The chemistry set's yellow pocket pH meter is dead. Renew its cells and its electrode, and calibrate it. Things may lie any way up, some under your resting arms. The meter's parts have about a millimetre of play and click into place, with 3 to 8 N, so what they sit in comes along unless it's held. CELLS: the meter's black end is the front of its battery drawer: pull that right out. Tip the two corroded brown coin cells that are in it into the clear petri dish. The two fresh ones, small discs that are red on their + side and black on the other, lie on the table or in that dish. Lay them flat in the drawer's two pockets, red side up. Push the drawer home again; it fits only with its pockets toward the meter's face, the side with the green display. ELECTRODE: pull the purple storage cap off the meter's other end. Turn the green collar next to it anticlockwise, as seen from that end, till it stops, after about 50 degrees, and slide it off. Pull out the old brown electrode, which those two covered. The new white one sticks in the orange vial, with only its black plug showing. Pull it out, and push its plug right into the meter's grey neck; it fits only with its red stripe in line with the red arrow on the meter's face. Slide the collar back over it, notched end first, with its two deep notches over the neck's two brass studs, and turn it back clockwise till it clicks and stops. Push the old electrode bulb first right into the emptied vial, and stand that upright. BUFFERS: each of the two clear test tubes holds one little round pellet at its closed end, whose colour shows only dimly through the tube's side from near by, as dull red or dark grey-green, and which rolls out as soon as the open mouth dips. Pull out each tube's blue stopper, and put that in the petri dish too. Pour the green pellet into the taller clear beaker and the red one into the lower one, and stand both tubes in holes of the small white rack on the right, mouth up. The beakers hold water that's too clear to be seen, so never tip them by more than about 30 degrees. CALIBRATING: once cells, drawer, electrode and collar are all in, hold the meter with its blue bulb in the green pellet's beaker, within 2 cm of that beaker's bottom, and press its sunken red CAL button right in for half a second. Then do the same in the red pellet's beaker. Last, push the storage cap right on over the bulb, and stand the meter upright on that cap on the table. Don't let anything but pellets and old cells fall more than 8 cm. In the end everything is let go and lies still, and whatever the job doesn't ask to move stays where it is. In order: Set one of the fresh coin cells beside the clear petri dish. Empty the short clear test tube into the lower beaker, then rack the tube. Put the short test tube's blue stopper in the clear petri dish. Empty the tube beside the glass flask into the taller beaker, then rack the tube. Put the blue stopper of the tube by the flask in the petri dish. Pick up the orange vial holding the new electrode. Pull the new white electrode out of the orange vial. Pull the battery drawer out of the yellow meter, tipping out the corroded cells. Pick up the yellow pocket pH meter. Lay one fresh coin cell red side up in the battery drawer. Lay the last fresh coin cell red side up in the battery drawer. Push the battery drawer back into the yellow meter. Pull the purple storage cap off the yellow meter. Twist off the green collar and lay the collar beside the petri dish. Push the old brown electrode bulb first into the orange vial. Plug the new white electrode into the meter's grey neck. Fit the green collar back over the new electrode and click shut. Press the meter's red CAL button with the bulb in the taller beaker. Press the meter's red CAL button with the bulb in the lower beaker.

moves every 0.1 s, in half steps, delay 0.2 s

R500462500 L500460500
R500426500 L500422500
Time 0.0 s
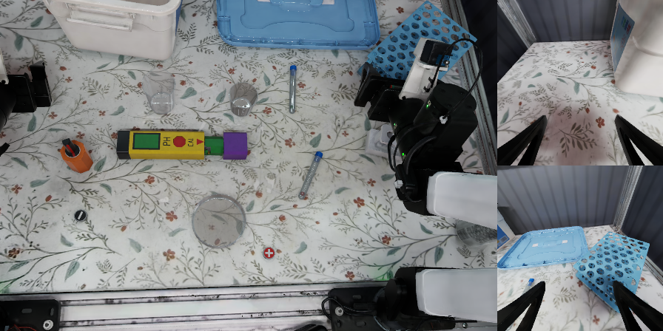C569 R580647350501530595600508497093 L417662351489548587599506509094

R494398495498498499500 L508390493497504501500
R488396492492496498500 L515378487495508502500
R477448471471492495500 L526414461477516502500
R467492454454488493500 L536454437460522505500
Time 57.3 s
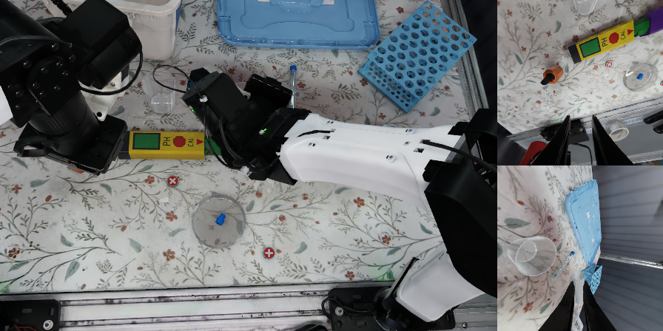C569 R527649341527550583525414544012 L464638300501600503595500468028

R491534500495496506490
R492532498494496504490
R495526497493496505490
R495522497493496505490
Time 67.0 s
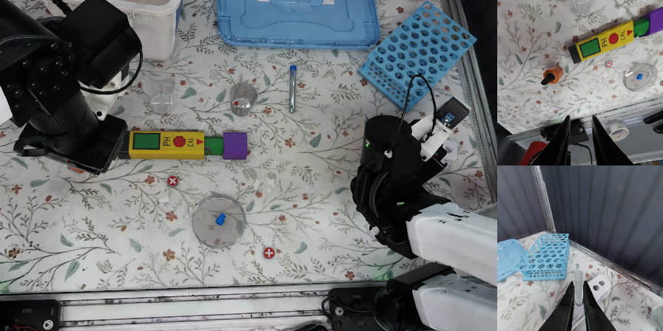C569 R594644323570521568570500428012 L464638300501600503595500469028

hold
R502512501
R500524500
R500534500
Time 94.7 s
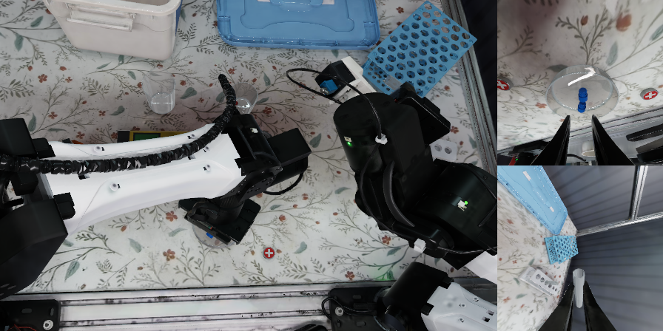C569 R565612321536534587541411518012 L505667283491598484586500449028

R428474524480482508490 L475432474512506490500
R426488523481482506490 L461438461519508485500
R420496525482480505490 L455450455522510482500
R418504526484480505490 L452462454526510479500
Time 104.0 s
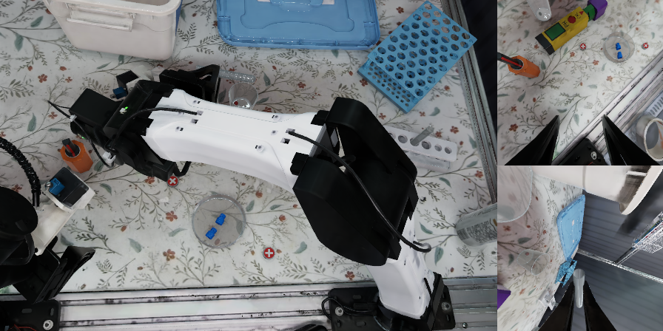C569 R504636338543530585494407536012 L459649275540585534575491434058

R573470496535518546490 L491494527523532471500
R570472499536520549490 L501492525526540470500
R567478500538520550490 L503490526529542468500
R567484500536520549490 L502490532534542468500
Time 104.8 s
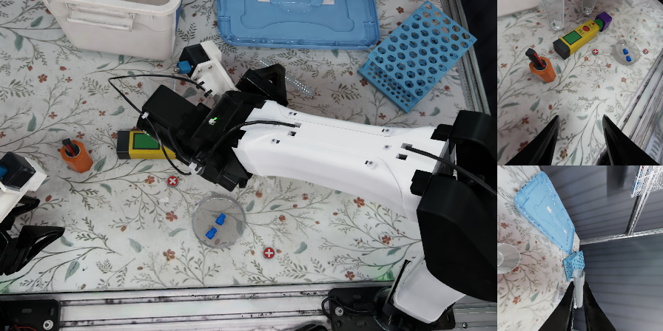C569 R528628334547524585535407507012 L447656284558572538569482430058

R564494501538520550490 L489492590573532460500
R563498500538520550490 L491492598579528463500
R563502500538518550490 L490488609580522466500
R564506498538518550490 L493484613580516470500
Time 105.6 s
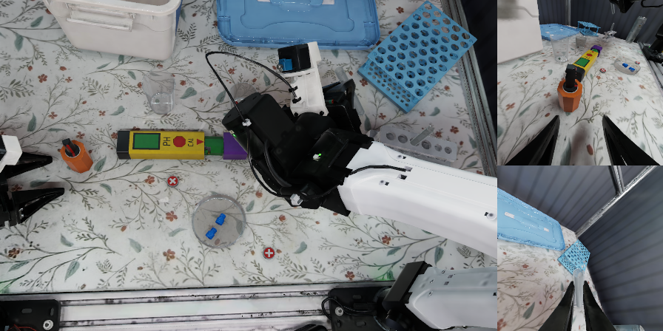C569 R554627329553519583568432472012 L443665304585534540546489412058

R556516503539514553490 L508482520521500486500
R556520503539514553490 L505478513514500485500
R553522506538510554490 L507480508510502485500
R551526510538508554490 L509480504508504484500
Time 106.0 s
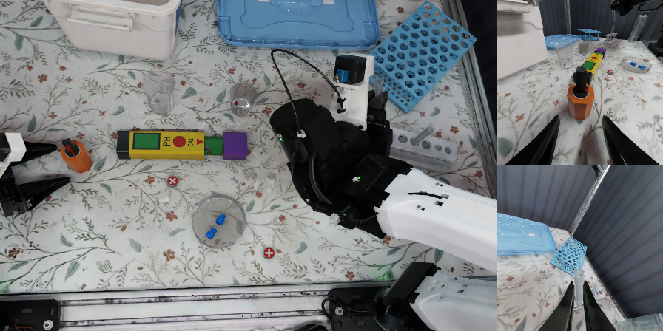C569 R567630326559515579575452454012 L444666308585529544546499411058

R548528511536506554490 L509482500505504485500
R524520514528500543490 L508482502504502487500
R514520516527498540490 L504482504507502490500
R512522517524496537490 L503488504505502494500
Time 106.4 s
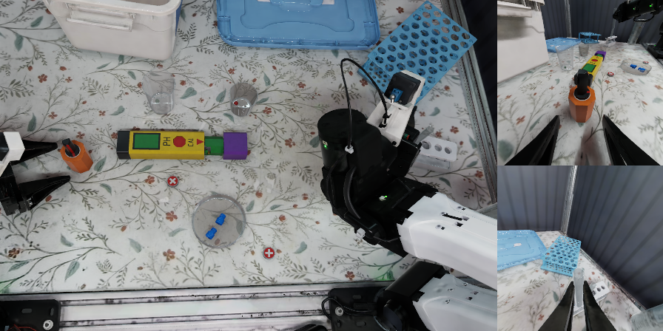C569 R579634324564516575576475440012 L444666309586525544545499411058

R518528513522498533490 L501494503
R508522515518496527490
R495518520516492521490
R488520521512490517490
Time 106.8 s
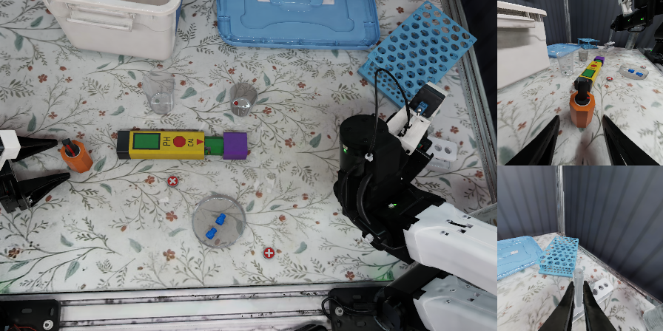C569 R584637323565517574576490436012 L445664309587521544545500411058

R487526518507490513490
R487526518506492510490
R488524516504492509490
R488524516504492509490
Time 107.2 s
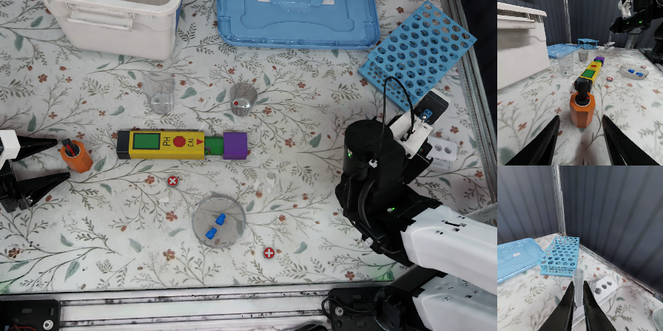C569 R585640323564516575576496436012 L445663309588520544545500411058

R488520514504492509490
R488516516504492509490
R488512514504492509490
R488510514504492509490
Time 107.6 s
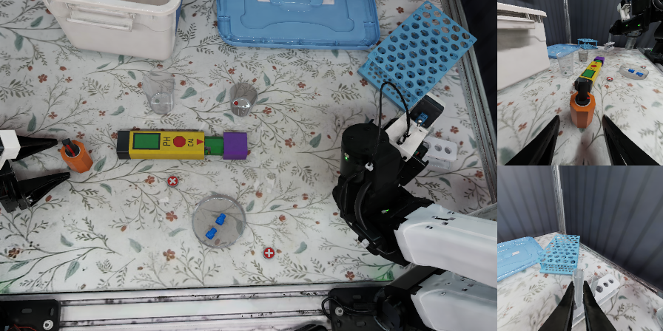C569 R585642323564516575576496436012 L445663309588520544545500411058

R488512514503492508490
R488512514501492507490
R489512513501492507490
R490508511502494505490
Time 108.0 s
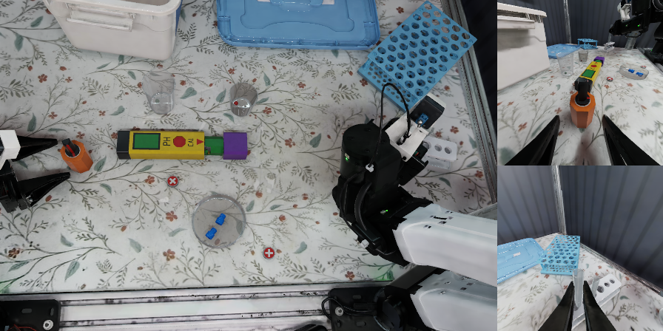C569 R584642324564516575577498436012 L445663309588520544545500411058

R494504508502496505490
R496504504
hold
hold
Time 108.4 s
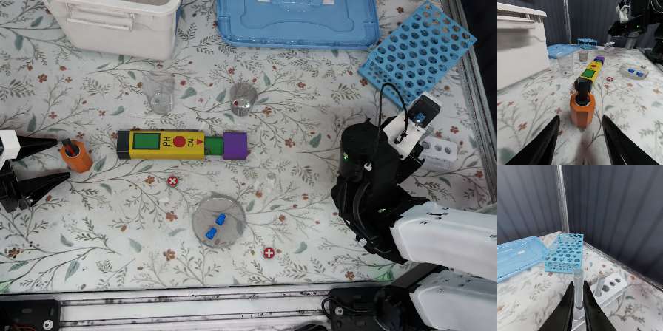C569 R583644325561517577578500438012 L445663309588520544545500411058

hold
hold
R502510501 L508504502499502502500
R503522499 L516508504499506502500
R503530499 L521510506
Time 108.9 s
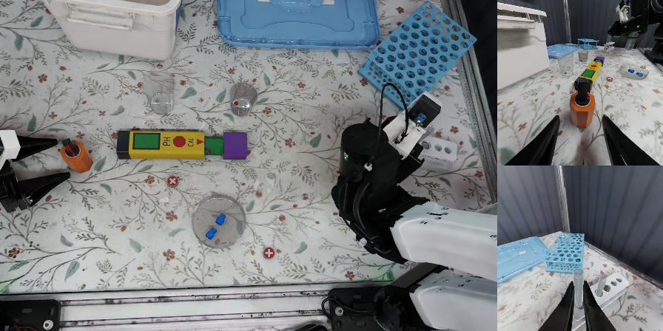C569 R583644325561518578579501438012 L445663309588520544544500410058

R501530498 L522510509
R500524500 L518508509
R499518502505500503490 L512504512
R499512502507500504490 L505502518
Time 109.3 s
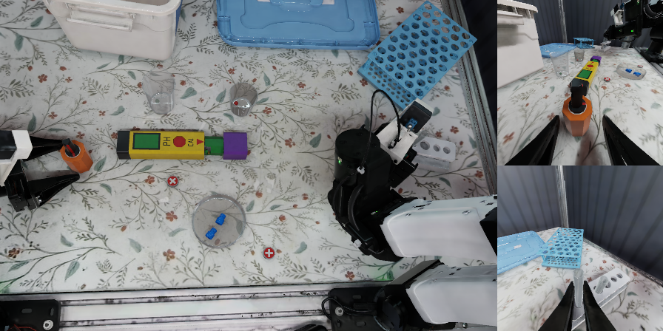C569 R583650325561519577578498438012 L449665309589521540541499409058

R499508502507500504490 L504500515504496500500
R502508501 L503500513
R502510501 L503500508
R500510500 L503498508
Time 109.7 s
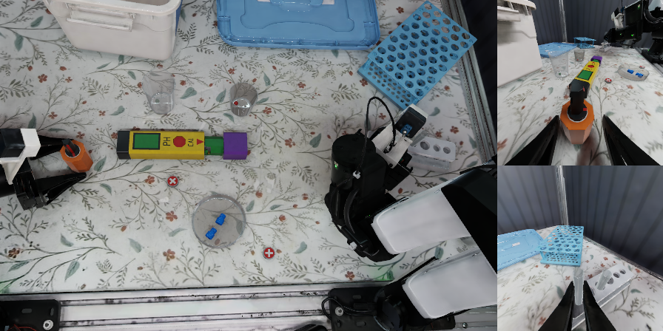C569 R583653325561519577578499438012 L451666310589521540541498409058

R499504502 L504498506
L504498506
L502498505
L500500504
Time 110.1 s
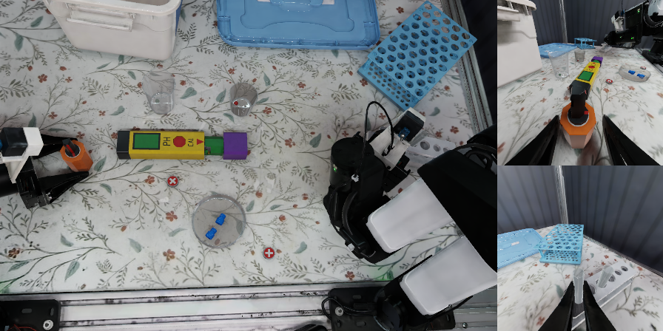C569 R584655325561518577578500438012 L451666311589520540541498409058

hold
hold
hold
hold
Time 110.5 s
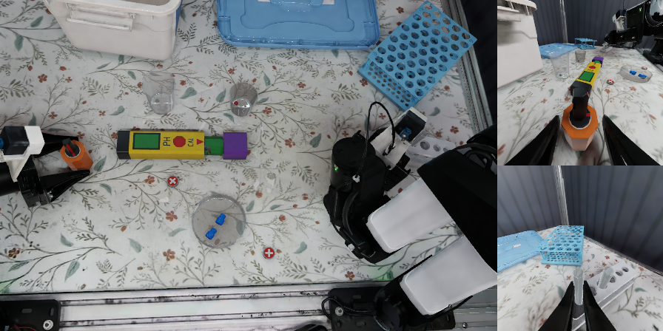C569 R583655325561518577578502438012 L452666312589520541542499409058

hold
hold
hold
hold
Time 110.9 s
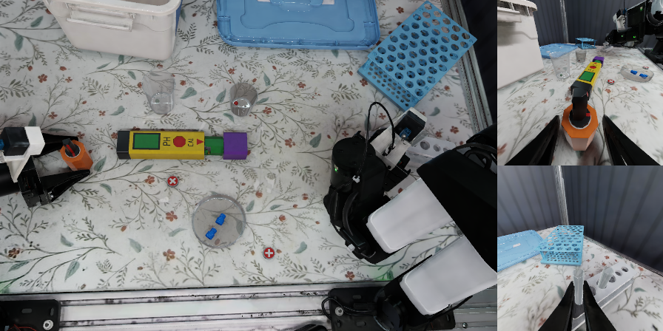C569 R583655325561518577578501438012 L451666312589520541542500409058

hold
R501502498498500499523 L500500500500500500460
R501502498498500499523 L500500500500500500460
R500500500500500500518 L500500500500500500461
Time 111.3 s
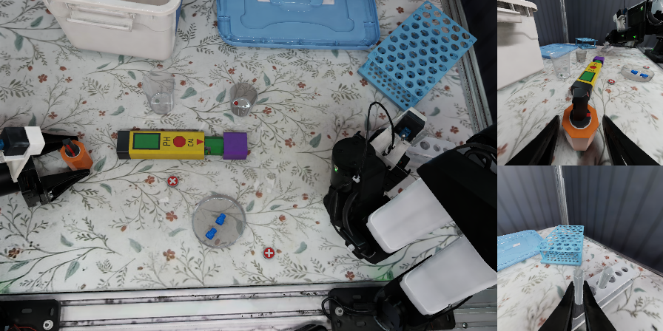C569 R583655325561518577578501438014 L451666312589520541542500409049

L500498500500500500465
L500500500500500500465
L500500500500500500465
R483496480 L500476500
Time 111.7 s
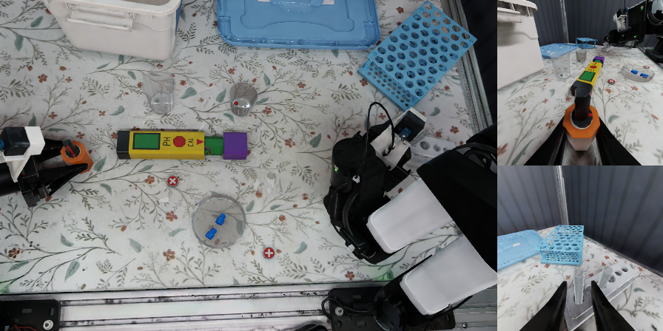C569 R584655325561518577578501438033 L451666312589520542542500409036

R467492463 L501454498
R453482459500498500500 L517430502499506497490
R458478463499500497500 L535422502496510494490
R476484472496504494500 L535440502490510493490
R478486476494502490500 L543444508489510490490
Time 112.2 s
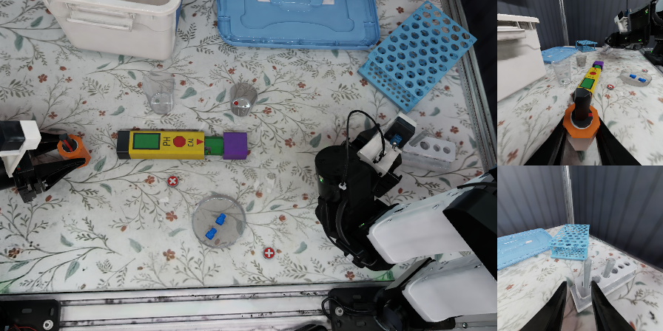C569 R576653322556519581582503443033 L453659312589520541541503409036

R476482477494500490500 L548442515491510491490
R467472481497496492500 L555434520497512492490
R457462483499494493500 L559428529504514493490
R453460481498492490500 L563426536507512490490
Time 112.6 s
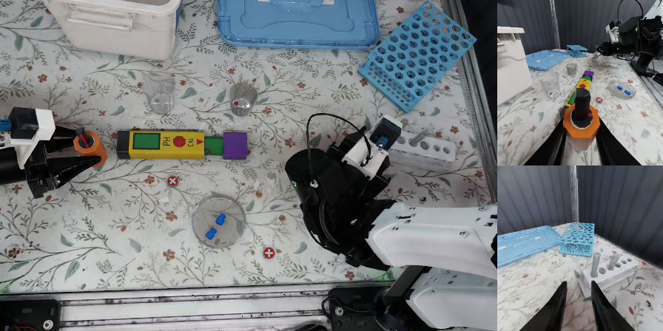C569 R569651320552521583584501446033 L461652310593519531533494406036

R452456480499492488500 L564428534507512490490
R450452480499490488500 L566434533507512490490
R447450476498488486500 L567440536505512489490
R442448478499486484500 L571442537506514487490
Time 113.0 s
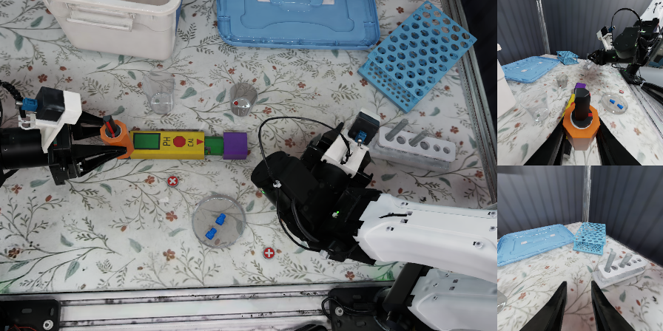C569 R558646319544524586589501454033 L473644312597515521523491403036

R467460481501492485500 L547454532509508491490
R468458484501492485500 L549450531512508490490
R461454485501488485500 L556446530512508488490
R436444484503484486500 L573444529511514487490
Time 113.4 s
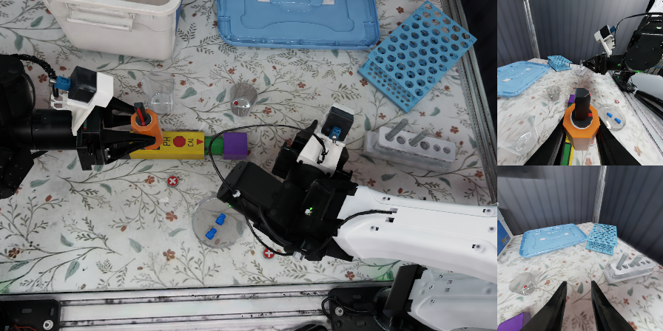C569 R548641317537526589593499462033 L483640314599512512513487402036

R454452488504488488500 L551450528512508490490
R454456488502488487500 L550444529512508488490
R453454488501486485500 L556442528511508487490
R431446486500480487500 L571438528512512486490
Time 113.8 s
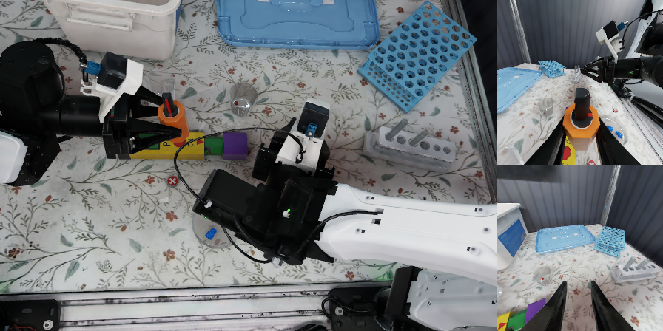C569 R538636315530526592595496470033 L493636316600508504505486401036

R450456488502486487500 L551446523511508487490
R450458488500486487500 L525456521512502490490
R445458488497484483500 L506466519511496492490
R427450486497478483500 L503470517512496495490
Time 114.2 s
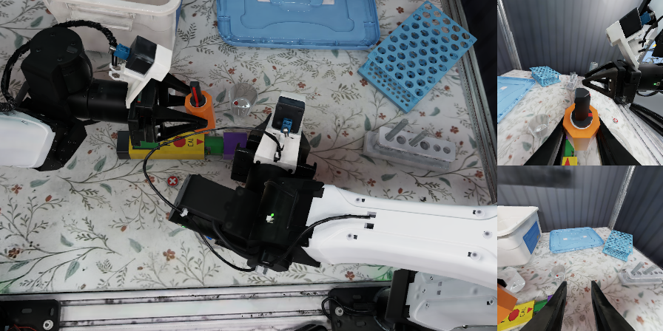C569 R528630314523526594597495478033 L502632318600504496497486401036

R448460488498484486500 L503472517513496495490
R446462487498482486500 L503472517513496495490
R439462488498482486500 L502476514512496495490
R422452486497478487500 L500482509509498496490
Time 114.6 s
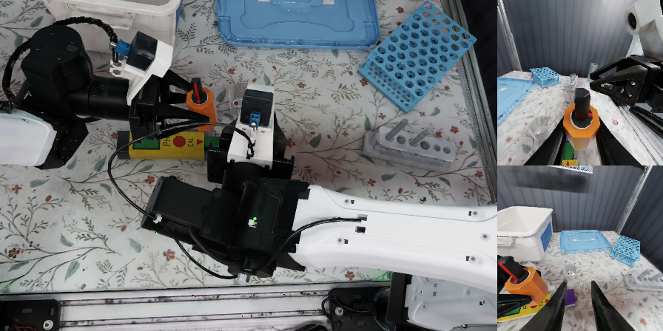C569 R519624313516527595599491486033 L502630319600503496497486401036

R439460488498484490500 L497488505506498496490
R443462489498484490500 L498494504
R445464488498484490500
R442462487500482491500
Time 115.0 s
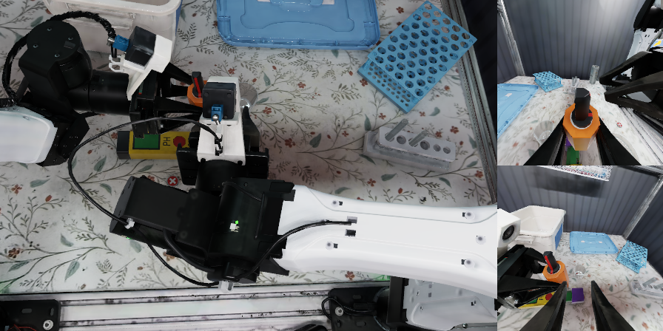C569 R509619311508528596599487495033 L502628320600501497497491400036

R445462488501484494500
R453468490501486494500
R466476492500492496500
R479484501
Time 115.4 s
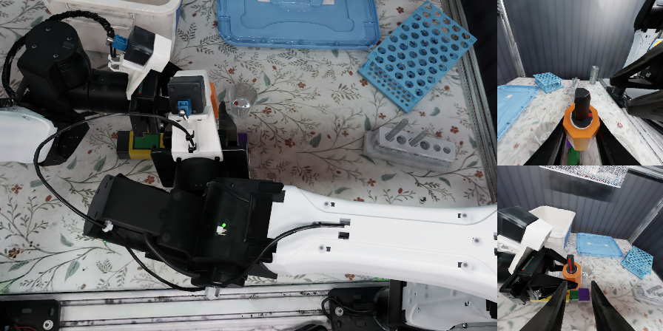C569 R502616310502529596599483503033 L502628320600501497497491400036

R489490508
R496492513
R496494516
R502498519
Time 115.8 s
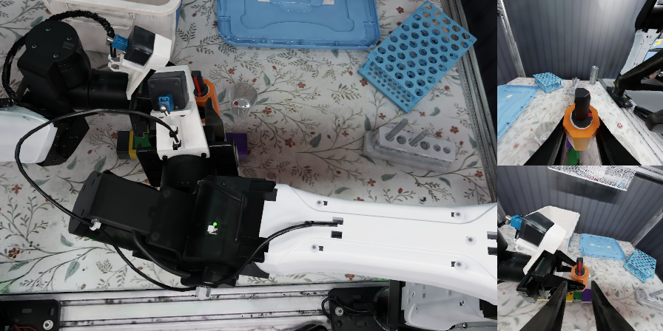C569 R498615310499530595598482506033 L502628320600501497497491400036

R504498520
R504496515
R502492510
R503488504
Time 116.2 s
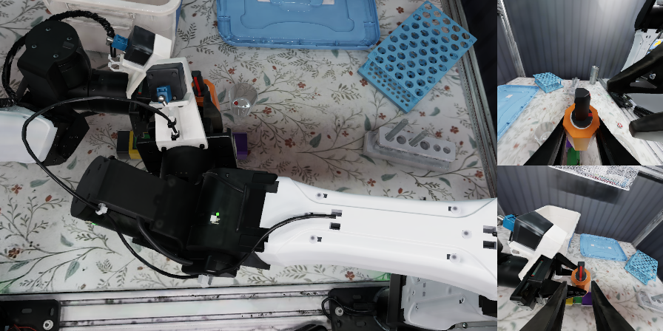C569 R498616313500530595598481507033 L502628320600501497497491400036

R502488501
R504490500
R506490501
R506490501
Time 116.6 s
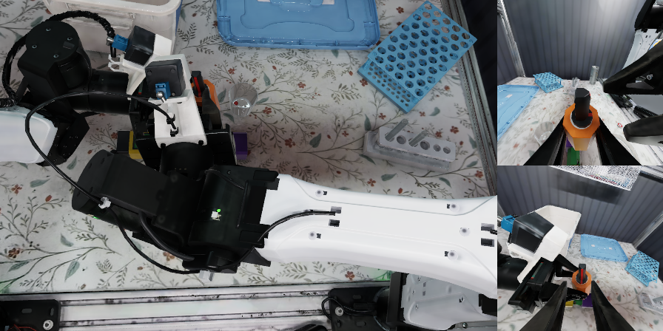C569 R497616314499530595598481507033 L502628320600501497497491400036

R506490501
R504488500
R504490500
R504492500
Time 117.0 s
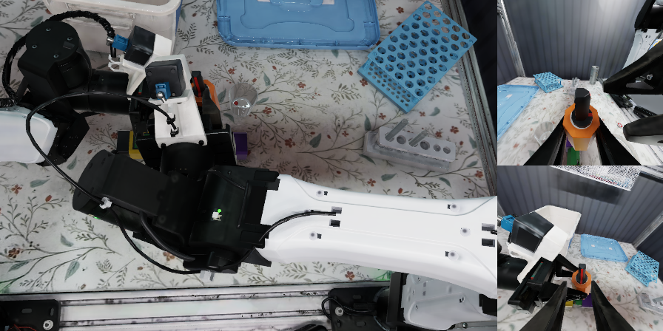C569 R498616314499530595598481507033 L502628320600501497497491400036

R502496501
hold
hold
hold
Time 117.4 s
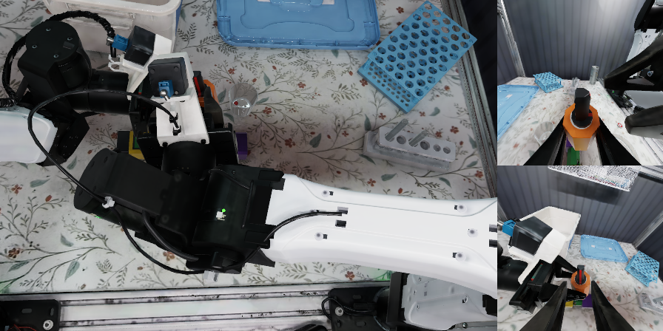C569 R498615314499530595598482507033 L502628320600501497497491400036

R503502513500506500500
R503504521498510499500
R502506528498512499500
R495506520498510499500
R493512514
R494514513
